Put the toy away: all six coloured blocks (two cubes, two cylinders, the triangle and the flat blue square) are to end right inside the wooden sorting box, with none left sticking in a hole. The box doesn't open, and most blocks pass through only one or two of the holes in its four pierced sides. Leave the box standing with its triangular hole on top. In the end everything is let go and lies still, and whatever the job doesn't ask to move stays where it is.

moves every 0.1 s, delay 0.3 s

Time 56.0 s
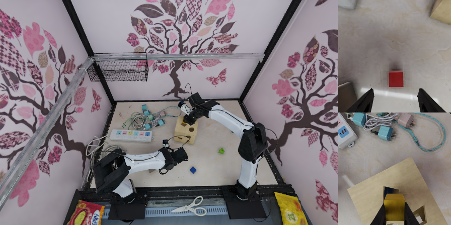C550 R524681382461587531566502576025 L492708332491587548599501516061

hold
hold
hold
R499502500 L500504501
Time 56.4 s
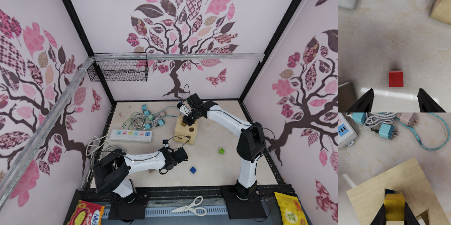C550 R523683382462587530565503576025 L492708332491587548599501516061

R499504499502503500490 L500507502
R500505498502503500490 L499513503500499500500
R501507496502503500490 L500517505
R503506495501503500490 L501518505
R503501496 L502518505500499500500
R504497496 L502515506
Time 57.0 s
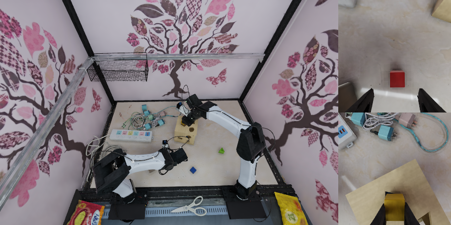C550 R522684383462587532566501575025 L492709332491587548599501516061

R505498495 L502514506
R505498494 L501514506
R505498495 L500511505
R503498496 L500511504
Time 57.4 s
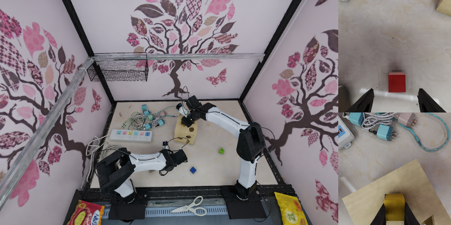C550 R521685383462586533567501574025 L492713333491587548599501516061

R501498498 L500511504
R501498498 L500510503
R501498499 L499508503
L499506503
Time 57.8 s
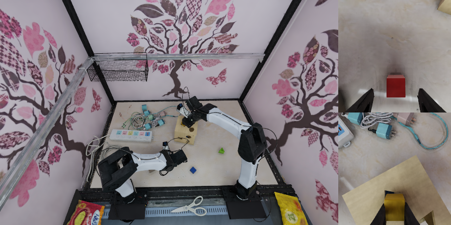C550 R522685382463586534568501573025 L492715333492587549599500517061

L499506503
L498506503
L498506502
L498505501
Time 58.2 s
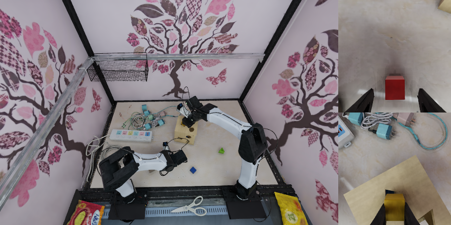C550 R522685382463586534568501573025 L493716333492587549599499517061

L500503500
hold
hold
hold
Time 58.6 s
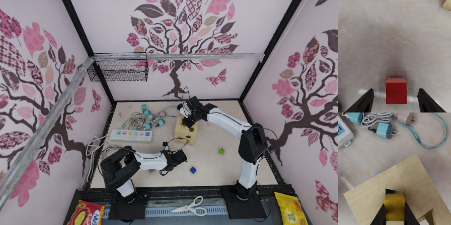C550 R523685381463587533568501573025 L492717334491587548599501517061

hold
R499500501 L500500500500499500460
R499501501 L500500500500499500460
R499503501 L500500500500499500460
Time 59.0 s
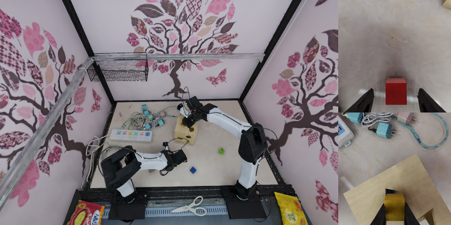C550 R523685381463587533568501573025 L492717334491587548599501517061

R499505501 L500499500500499500477
R499507501 L500499501500499500478
R499508501 L500499500500500500478
R499509501 L500499501500500500478
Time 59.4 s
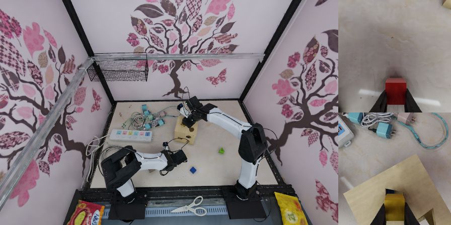C550 R523685381463587533568501573025 L492718334491587548599501517024

R499508502
R499507502
R499506502
R499505501
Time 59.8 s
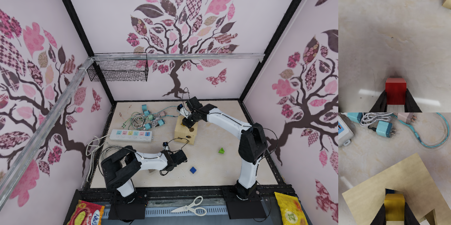C550 R523686381463587533568501573025 L492718334491587548599501517024

R499505501
R499505501
R499504501
R499502502
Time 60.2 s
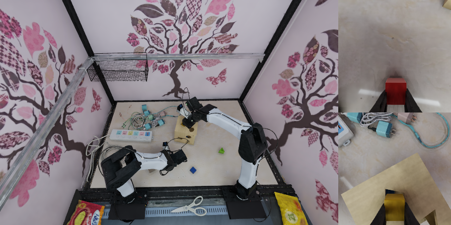C550 R523686381463587533568501573025 L492718334491587548598501517024

R499502501
hold
R500502500
hold
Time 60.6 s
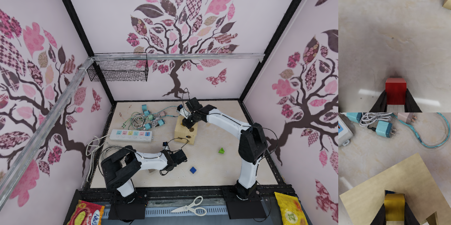C550 R523687381463586534568501573025 L492718334491587548598501517024

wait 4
R500501500499500499515
R500501500500500499515
R500502500499500499514
hold
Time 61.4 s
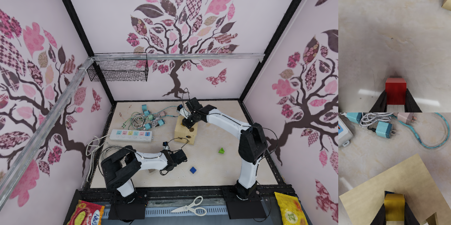C550 R523687382462586534568501573025 L492717334491587548598501517024

hold
hold
hold
hold
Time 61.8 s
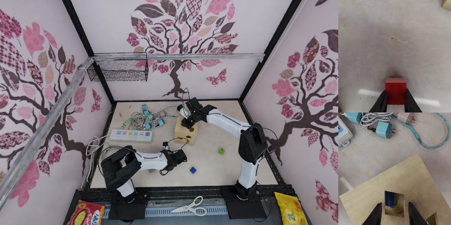C550 R523687382462586534568501573039 L492717334491587548598501517024

hold
R500498501
R500498501
hold
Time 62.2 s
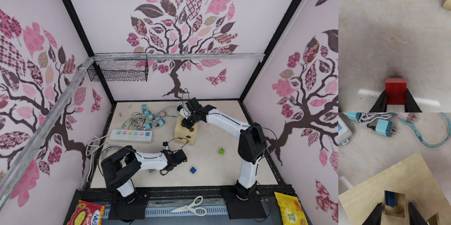C550 R523688381463587533568501573039 L492717334491587548599501517024

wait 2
R500495500 L500496500
R500490500 L500491500
R502482500501500501500 L503479504500501500490
R504477500500500502500 L505468507499502500490
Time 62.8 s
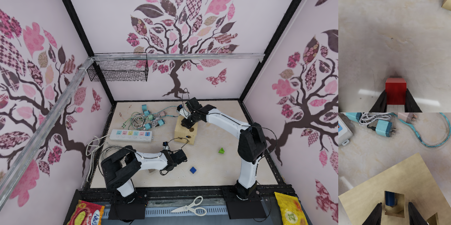C550 R523687381463587533568501573039 L492717334491587548599501517024

R512480499500498506520 L509461515497505499490
R518483498500497509520 L509461519496508500490
R523486497501496512511 L508466519494510502490
R526487496503494515500 L509469518494513503490
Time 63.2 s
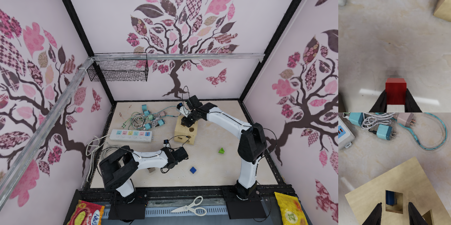C550 R522683382462586534568501573043 L494711336492587548599501516024

R523487496506492518500 L511470518493515503490
R521488497508491520500 L512473519493517503490
R512487498508492517500 L509484512494514504490
R510487499510491518500 L509485512494515503490
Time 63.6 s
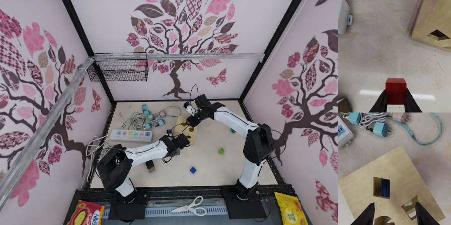C550 R532683382456584531568508573058 L499698345497589546600499509024

R512488500511491518500 L511482514495516503490
R517492498512490519500 L515475522496517501490
R513489499511492516500 L513480517497514500490
R513491499514491517500 L513482516497516500490
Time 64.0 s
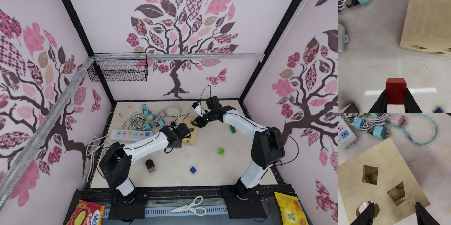C550 R540684383444576532565516575058 L502690351502591542600500496024

R515493499517490518500 L514484517497518501490
R518496497517490518500 L517481522498519500490
R524499499520490518500 L520484527500521499490
R524500500523489519500 L521489527501523499490
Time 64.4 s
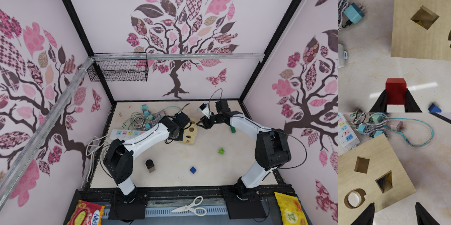C550 R547686384435568535561519576058 L506682358507591541599499485024

R518499498522489516500 L519495523500521499490
R517502498522489515500 L520499523502522499490
R515504497522488513500 L520500523503521498490
R515507495520489512500 L520500523504520498490
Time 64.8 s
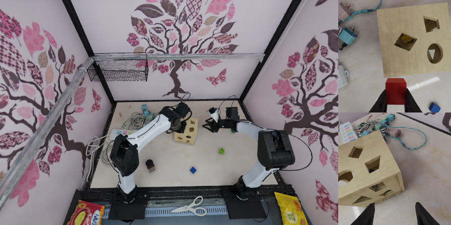C550 R558691384424551540556519581058 L511675368516591539594499465024

R508503494515491509500 L517499518504515497490
R503498493513492507500 L517500517504513496490
R500496492511492506500 L517501516505512496490
R501499491509493506500 L517502519505511495490
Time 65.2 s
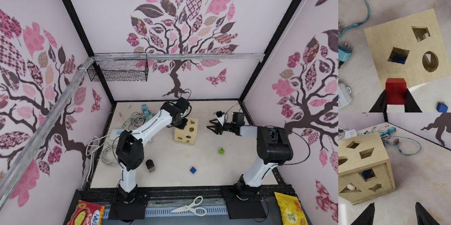C550 R566695386418536544551512586058 L515676374521591535586499449024

R501504490506494505500 L516502518505510495490
R502504490504495504500 L515501517505509495490
R500503490503495504500 L514498515506507495490
R498502490502496503500 L514499514506505495490
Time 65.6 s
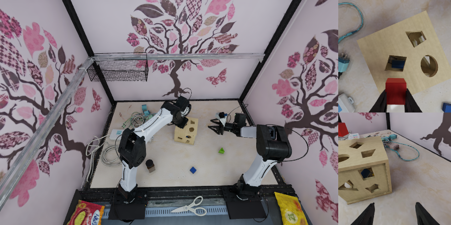C550 R567695387415529544547505588058 L517678377525591533580499440024

R497502490502496503500 L513501513505504496490
R497502489501496503500 L512504513504504496490
R497503489500496503500 L511505511503503496490
R497503489500497503500 L510503510503503496490
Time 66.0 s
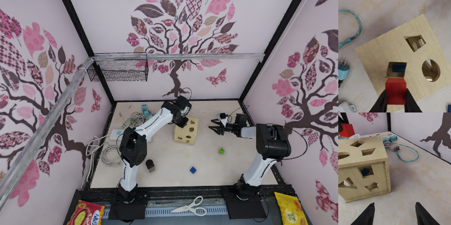C550 R568695387414527543546503589058 L518679379528590534577500436024

R498503491499497502500 L509500509504502496490
R499501494 L508500508503501496490
R500500498 L508500507503501497490
L507501507502501497490
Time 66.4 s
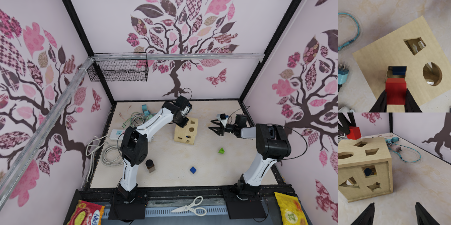C550 R567695385413525542544503590058 L519680380529589534575501434024

L506501505502501497490
L504502504
L502502502
hold
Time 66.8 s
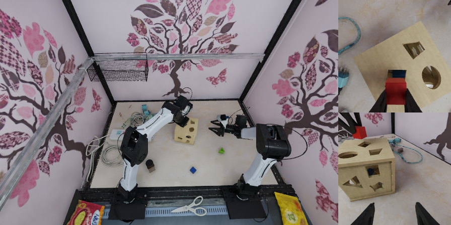C550 R567695384412524541542502591058 L520679381531588535574500433024

L499502499
L499502499
R500499502
R501499502 L499501499
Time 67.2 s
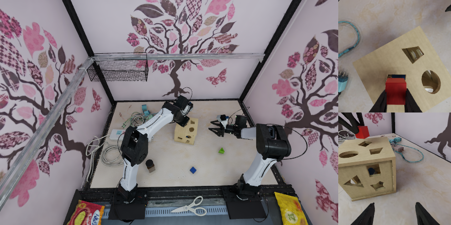C550 R567696384412524540542504591058 L521680382533587536574500433024

R500498502
R500498502
R501498502
R501499502
R500499501
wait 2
L499504499
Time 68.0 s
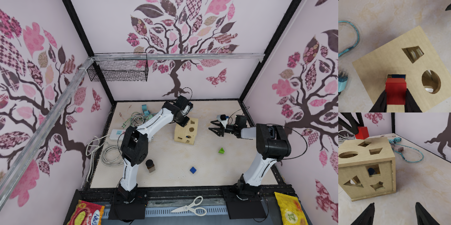C550 R567695384412524540542504591058 L521680382533587536574500433024

L500507499500499501490
L500506500
L502504502502498500490
L504503503503498499490
L504503503503498499490
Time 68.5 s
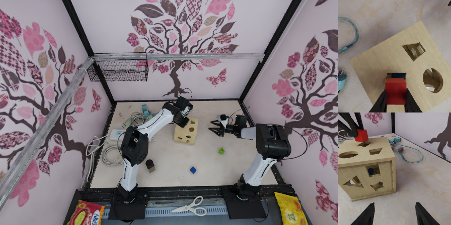C550 R567695384412524540542504591058 L521682382532588535574500433024

L503499504503498499490
L503497504503498499490
L502497502502498499490
L502497502
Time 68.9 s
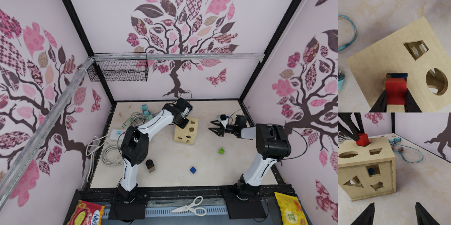C550 R567695384412524540542504591058 L521684382532588535574500433024

L502497501
L501497501
L500497501
L500496501
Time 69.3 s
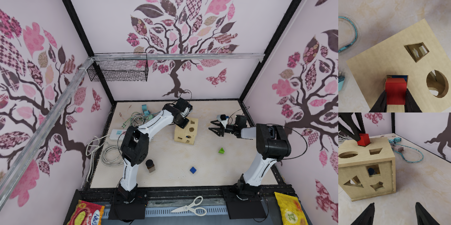C550 R567695384412524540542504591058 L521684382532588536575500434024

L500496501
L500496501
L500497501
L500496501
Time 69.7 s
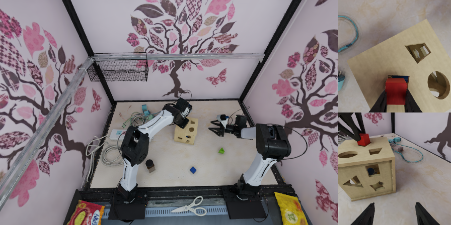C550 R567696384412524540542504591058 L521684382532588536576500435024

L500496501
L500497501
L500497501
L500497501
L500497501
L501497500
L501497500
L500497500
L500497500
L500497500
L500497500
L500498500
L500498500
L501497499
L502498498501501500490
L502499498
L502500498
L502501497
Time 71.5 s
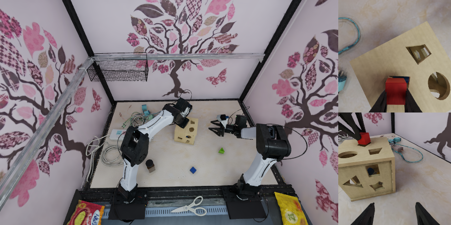C550 R567695384412524540542503590058 L521683383531587538576501435024

L502502497
L502502497
L502502497
L501502497
L501502497
L500502498
L500502498
L500502498
L500502498
L500502499
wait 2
L500502498
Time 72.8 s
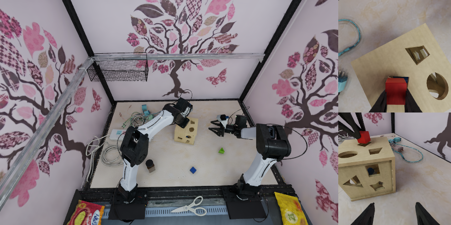C550 R567696384412524540542504590058 L521683383532587539576502435024

L500502498
L501502498
hold
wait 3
L500500501
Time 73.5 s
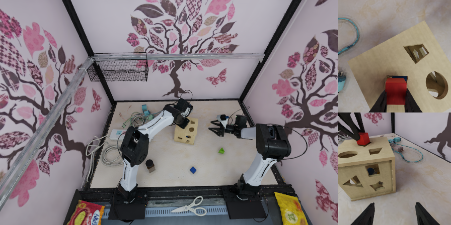C550 R567696384412524540542504590058 L521684382531587538575501434024

L500501501
L501503501
L501505501
L501506501
L502506502
L501505502
L501505502
L501504502
L501503502
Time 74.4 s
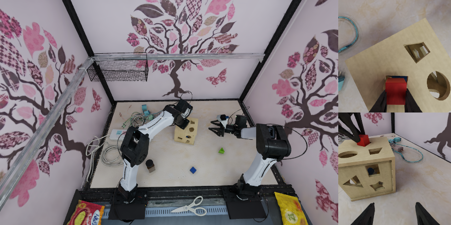C550 R567696384412524540542504590058 L521685382531587538575501434024

L501502502
L501502502
L501501502
L501501502
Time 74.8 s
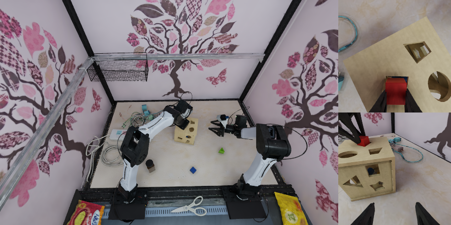C550 R567696384412524540542504590058 L521686382531587538575501434024

hold
hold
hold
hold
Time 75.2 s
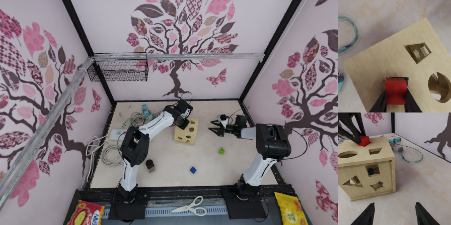C550 R567696384412524540542504590058 L521686382532587538575501434024

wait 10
L500501500499501500516
L500501500499501500516
L500501500499500500515
hold
hold
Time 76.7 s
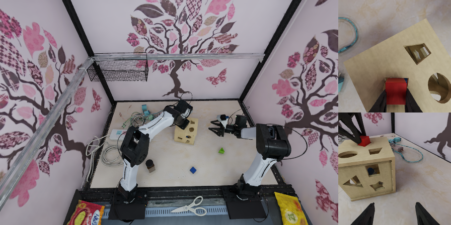C550 R567696384412524540542504590058 L521686382532587538575501434031

hold
hold
hold
hold
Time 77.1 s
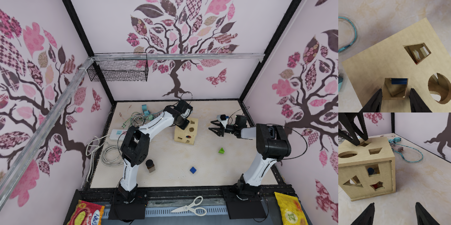C550 R567696384412524540542504590058 L522686382532587538575501434039

hold
hold
hold
hold
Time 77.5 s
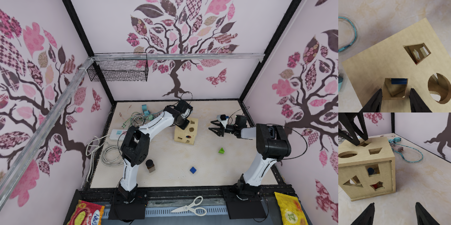C550 R567696384412524540542504590058 L522686382532587538575501434039

R497500501501499502500 L500496500
R494499502502499505500 L500492500
R487499504504495509500 L501484498
R481500505504492514500 L501478496
R473502505504486516500 L502481483495500502522
R470500504504483517500 L503486471491500504522
